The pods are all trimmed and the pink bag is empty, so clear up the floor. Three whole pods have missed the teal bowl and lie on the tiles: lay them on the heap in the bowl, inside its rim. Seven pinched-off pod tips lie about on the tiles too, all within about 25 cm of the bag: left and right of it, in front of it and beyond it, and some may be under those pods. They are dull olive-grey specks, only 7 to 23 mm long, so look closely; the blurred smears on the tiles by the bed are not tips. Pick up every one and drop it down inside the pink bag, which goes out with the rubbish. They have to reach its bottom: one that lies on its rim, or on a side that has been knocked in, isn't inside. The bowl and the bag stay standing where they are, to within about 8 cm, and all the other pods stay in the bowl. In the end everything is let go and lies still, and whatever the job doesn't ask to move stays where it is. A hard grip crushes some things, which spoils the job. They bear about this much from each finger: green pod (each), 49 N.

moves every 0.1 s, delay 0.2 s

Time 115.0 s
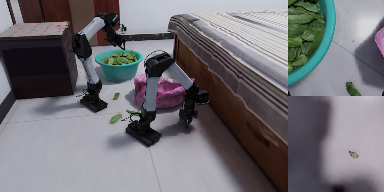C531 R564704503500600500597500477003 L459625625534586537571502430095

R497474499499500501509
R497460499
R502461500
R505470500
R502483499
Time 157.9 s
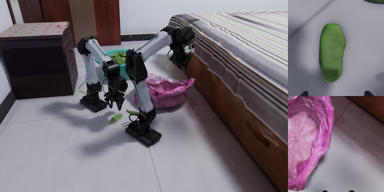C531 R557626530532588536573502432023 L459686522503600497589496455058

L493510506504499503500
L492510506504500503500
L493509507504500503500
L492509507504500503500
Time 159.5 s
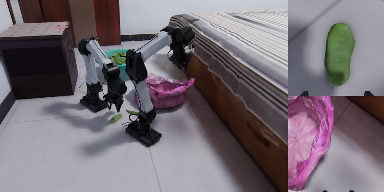C531 R557626530532588536573502432023 L457689522500600500589500455058

L502513503
L503523504
L505526503
L509523499497501498500
L513518496496501496500
L513516496496501496500
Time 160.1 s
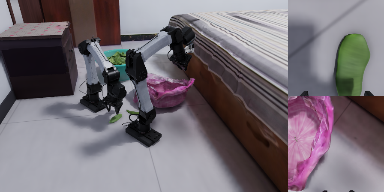C531 R557626530532588536573502432023 L455695525497600504589505455058

L511511495496501496500
L510509495496501497500
L509508495497501497500
L509509496497501498500
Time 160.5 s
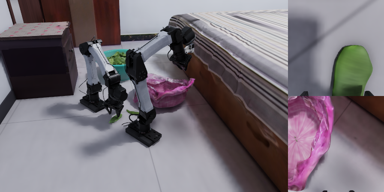C531 R557626530532588536573502432023 L456700526498600503589503455058

L508509496497501498500
L507507496497501498500
L507506496497501498500
L505507497
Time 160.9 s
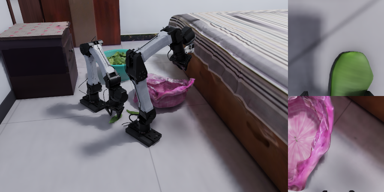C531 R557626530532588536573502432023 L457703526498600502589502455058

L504505497498501499495
L504503497498501499495
L504502497499501499494
L503502498499501499494
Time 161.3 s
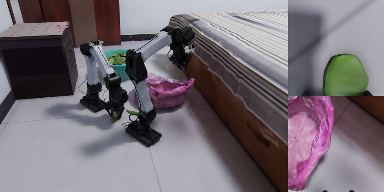C531 R557626530532588536573502432023 L457704526500600501589501455055

L502502498499501500494
L502502499499501500494
L501502499499501500494
L500502500499500501494
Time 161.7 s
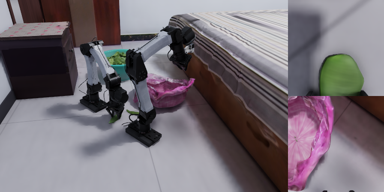C531 R557626530532588536573502432023 L458704525501600501589500455047

L500502500499500501494
L500502500500500501494
L500502500500500500494
L500502500500500500495
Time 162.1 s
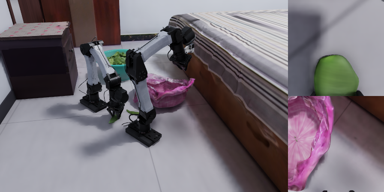C531 R557626530532588536573502432023 L458704525501600500589500454039

L500502500500500500495
L500502500500500500507
hold
L500490500
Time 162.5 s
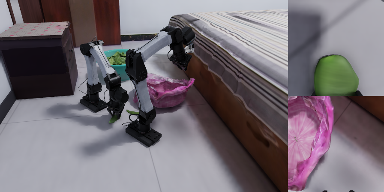C531 R557626530532588536573502432023 L458704525501600500589500454038

L500478500
L502465510
L506453519500499500500
L509442533
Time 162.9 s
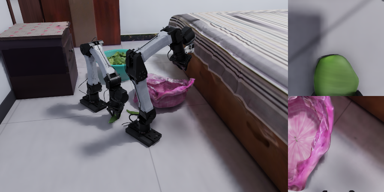C531 R557626530532588536573502432023 L458703526499600502589501454038

L507439545502499500500
L503440555504500501500
L500442559506501501500
L497445563507502502500
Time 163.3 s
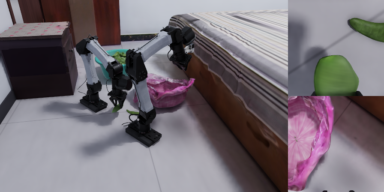C531 R557626530532588536573502432023 L463688536502600500591499459038

L496447564507502501500
L495454557507503501500
L494460549506504500500
L494465542506505500500
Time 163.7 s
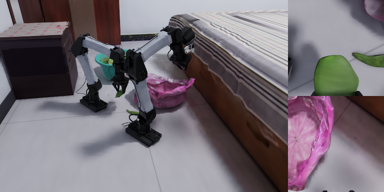C531 R557626530532588536573502432023 L465673555501600504594500466038

L496467541506504499500
L498466541506504498500
L498467541506503498500
L498468541505503498500
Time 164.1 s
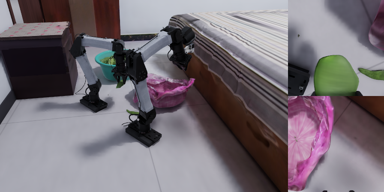C531 R557626530532588536573502432023 L465665569500600508594503467038

L498470541505503499500
L499471541506503499500
L499471541506503499500
L499471541506503498500
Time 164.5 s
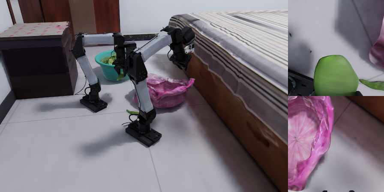C531 R557626530532588536573502432023 L465657582500599512595503470038

L498471542506503498500
L498472542506503498500
L498473542506503498500
L498474543506503497500
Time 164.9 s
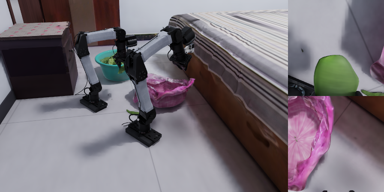C531 R557626530532588536573502432023 L465651596500599515596504472038

L498474543506503497500
L498475543506503497500
L499475542506503497500
L499477542506503497500
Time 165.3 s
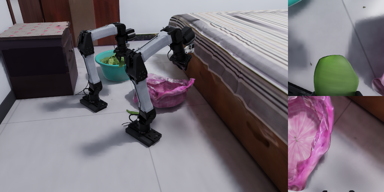C531 R557626530532588536573502432023 L464646610501598518596504473038

L499477542506503496500
L499478543506503496500
L499479543506502496500
L499481543506502495500
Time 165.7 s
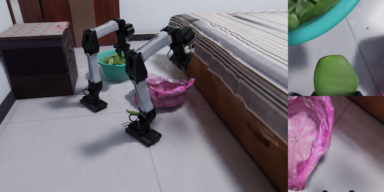C531 R557626530532588536573502432023 L463642625501598521596505474038

L499483543506502495500
L499485543506503495500
L501486544506503495500
L502489545506503495500
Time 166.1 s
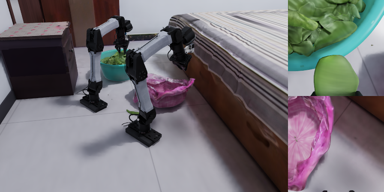C531 R557626530532588536573502432023 L461640639502597523597504475038

L502491545506502495500
L501495544506502495500
L501498544506502495500
L502503543505502495500
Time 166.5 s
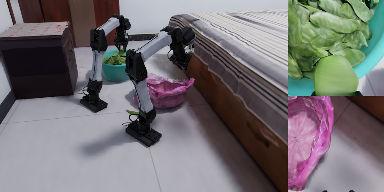C531 R557626530532588536573502432023 L460641653503597524597503475038

L504506544505501495500
L504511541504501495500
L505512537504501495500
L505505528504501496500
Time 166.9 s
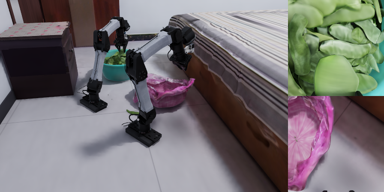C531 R557626530532588536573502432023 L458647666503597523597503476038

L506499523505501496500
L506496520506501495500
L505498515505501495500
L504501514506501496500
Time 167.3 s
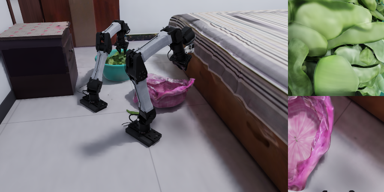C531 R557626530532588536573502432023 L458654673503598521597502475038

L504505513505501496500
L505503511505501496500
L505494513507500496500
L505491513508500496500
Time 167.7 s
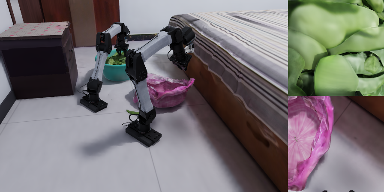C531 R557626530532588536573502432023 L458659675503598519597502475038

L505492511507500496500
L504493510507500496500
L504491509507500496526
L504489509507500496526
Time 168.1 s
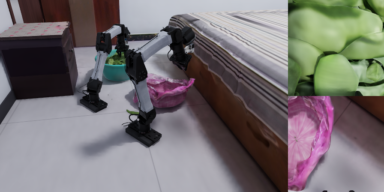C531 R557626530532588536573502432023 L458662676503598520597502475038

L503484508507500496515
L503483507507500496500
L503482506507500496500
L503482506507500496500
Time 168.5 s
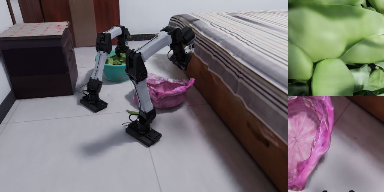C531 R557626530532588536573502432023 L459664677504598520597502475063

L502481505507500496500
L502481505506500496500
L502482505506500496500
L502484504505500497500
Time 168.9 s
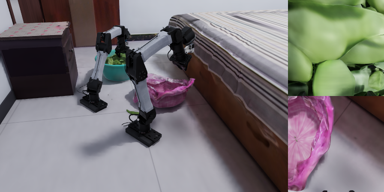C531 R557626530532588536573502432023 L459664677504598521597501475063

L502487503504500498500
L502491502
L502496502
L501499501
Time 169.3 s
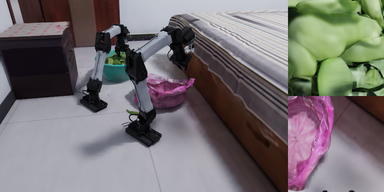C531 R557626530532588536573502432023 L459661678507597525597500475063

hold
L500502499
L500502499
L500502499
L501502499
hold
L500502499
L500502499
hold
L501494492500503501500
L502486484501506501500
L503474469502511502500
L504462455503515503500
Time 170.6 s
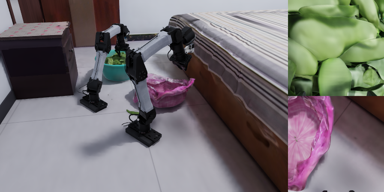C531 R557626530532588536573502432023 L459659678507596526597500474063

L506463450503517504500
L505470452502516504500
L503485453499515506500
L502495455497514507500
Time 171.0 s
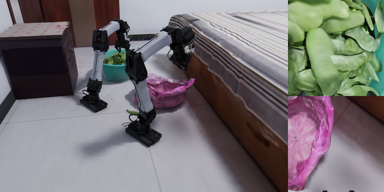C531 R557626530532588536573502432023 L462648666510595529592502462063

L502499454497515508500
L502498454498515507500
L500498453499514507500
L500498454499514506500
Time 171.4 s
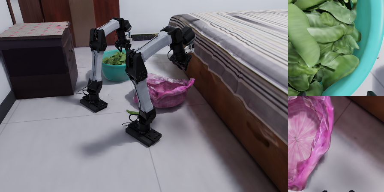C531 R557626530532588536573502432023 L464644652510596526585505448063

L500502454498514507500
L500504455498514507500
L500508455498514507500
L499509455498513507500
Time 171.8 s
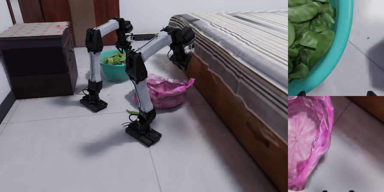C531 R557626530532588536573502432023 L467642637511597523576507435063

L498509456499513506500
L498509456499513506500
L498511456499513506500
L498512457499513506500
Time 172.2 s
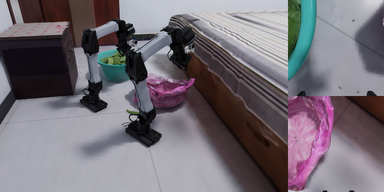C531 R557626530532588536573502432023 L469644622510597520564509424063

L498514458498513506500
L497515458498513506500
L497516459499512506500
L496516458499512506500
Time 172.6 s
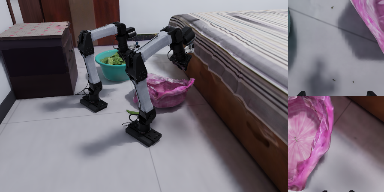C531 R557626530532588536573502432023 L470646607510598517549510413063

L496517459499512505500
L496518460499512505500
L496519461499512505500
L498519462499512504500
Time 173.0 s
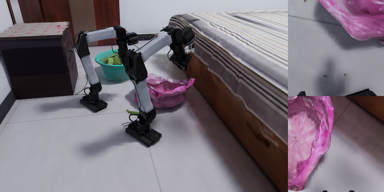C531 R557626530532588536573502432023 L471650592509599513533510406063

L499520462499512504500
L501520462499512503500
L502522462499512503500
L502523462499512502500
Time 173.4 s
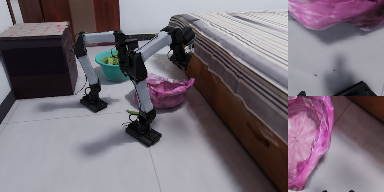C531 R557626530532588536573502432023 L471655578507599510515509401063

L502524463498513502500
L504524463498513502500
L506526463498513502500
L507529463498514503500
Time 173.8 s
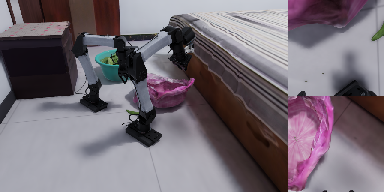C531 R557626530532588536573502432023 L472661565506600508496508400063

L509533464498514504500
L511534466498514504500
L514535468498514504500
L515536471498514504500
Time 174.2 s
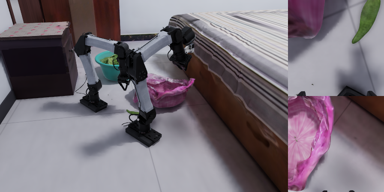C531 R557626530532588536573502432023 L474668553505600505479506402063

L511528481498510503500
L510526485498509502500
L510525488499509502500
L509526488499509503500
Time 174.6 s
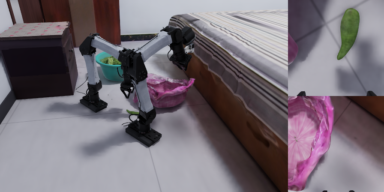C531 R557626530532588536573502432023 L479676545503600503467504406063

L506525490500508503500
L505521492499507503500
L503518494499506503500
L501518495500505503500
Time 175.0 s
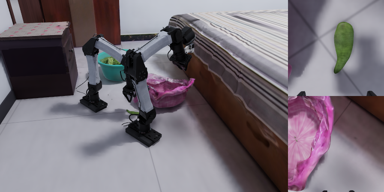C531 R557626530532588536573502432023 L483681541503600501460502408063

L501517496500504503500
L501516496500504503500
L500516497500504503500
L500516497500504503500
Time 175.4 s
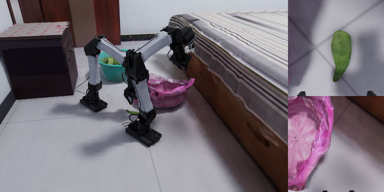C531 R557626530532588536573502432023 L485684540503600500456502410063

L499513497500503503500
L497511498500503503500
L496509499500502503500
L495508500500502503500
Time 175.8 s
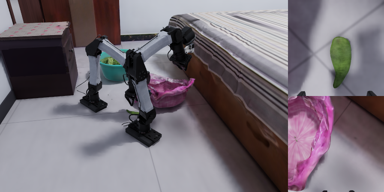C531 R557626530532588536573502432023 L486686539502600500454501411063

L495508500501501503500
L495508500501501503500
L495508500501501503500
L495506501
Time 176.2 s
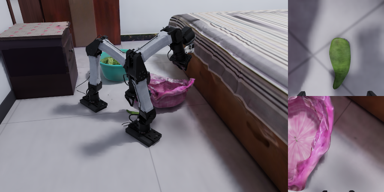C531 R557626530532588536573502432023 L487687539502600500453501412063

L497504501
L498501501
hold
hold
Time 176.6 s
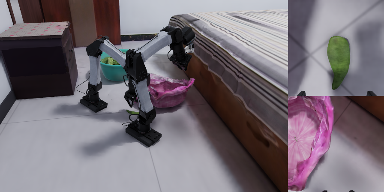C531 R557626530532588536573502432023 L486688539500600500452500412063

hold
L499513499500500500495
L500524498500499500495
L500527497500499500494
L504524496499499499494
L507518495498499497494
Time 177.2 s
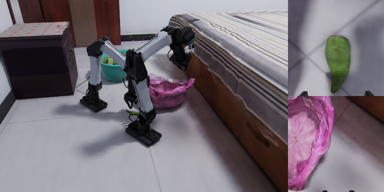C531 R557626530532588536573502432023 L484693539498600501452500412058

L508515495498499497495
L506512496499499497500
L505510496
L504508497
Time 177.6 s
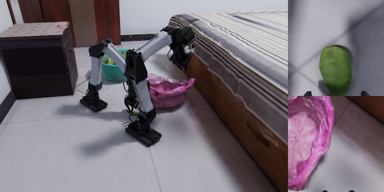C531 R557626530532588536573502432023 L484699538498600501451500413051

L504509498
L504506499
L503505499
L503504499
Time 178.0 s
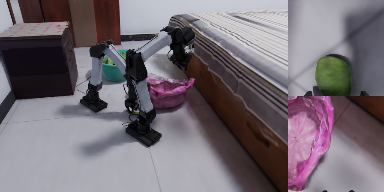C531 R557626530532588536573502432023 L484702538499600500451500413050

L502505500
L502506500
L502504500500498500495
L502502500500498500495
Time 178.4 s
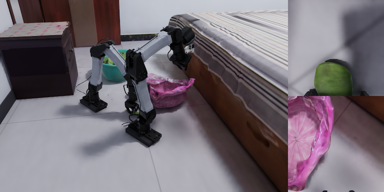C531 R557626530532588536573502432023 L485704538499600500451500413050

L502502500500498500494
L502502500500498500494
L502502500500498500494
L501502500500498500494
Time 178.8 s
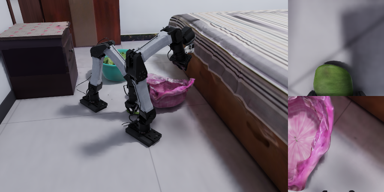C531 R557626530532588536573502432023 L485704537500600500451500413043

L501502500500499500494
L500502500500499500494
L500502501501500500494
L499502501501500501494
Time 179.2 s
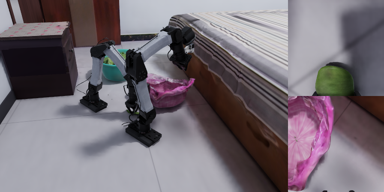C531 R557626530532588536573502432023 L485704537500600500452500412035

L498502501501500501494
L499501501501500501495
L499502501501500501507
L499502501
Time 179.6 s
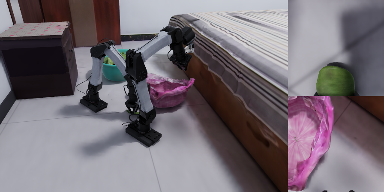C531 R557626530532588536573502432023 L485704537500600500453500412032

L499502501
L499501502
L499490502
L499478501
L489464503501499500500
L481452504501497499500
